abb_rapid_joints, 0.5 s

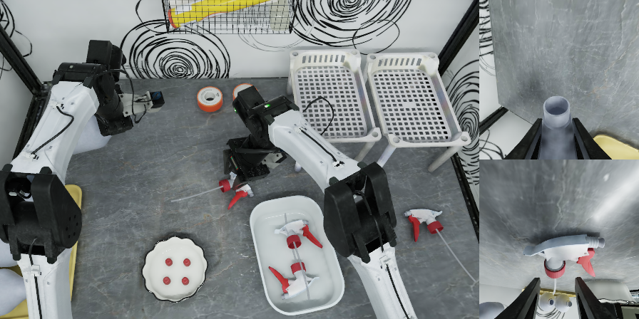R joints 28 144 128 -67 -26 94, 410 7 51, -13 44 -89, -91 -41 -7, 42. L joints -6 135 127 -64 -9 67, 527 275 124, 33 13 -94, -89 -31 -35, 35. Camera 6 1 845, 50 -1 -87, -2 -100 0
T_ROB_R: MoveAbsJ [28.3,144.3,128.1,-67.0,-26.0,94.3], vmax, fine, tool0;
T_ROB_R: g_MoveTo 42.4;
T_ROB_L: MoveAbsJ [-6.1,134.8,127.2,-64.3,-8.8,66.9], vmax, fine, tool0;
T_ROB_L: g_MoveTo 34.8;

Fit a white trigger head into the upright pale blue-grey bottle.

T_ROB_R: g_MoveTo 42.2;
T_ROB_L: MoveAbsJ [-6.2,134.8,128.4,-66.2,-9.0,66.9], vmax, fine, tool0;
T_ROB_L: g_MoveTo 28.0;
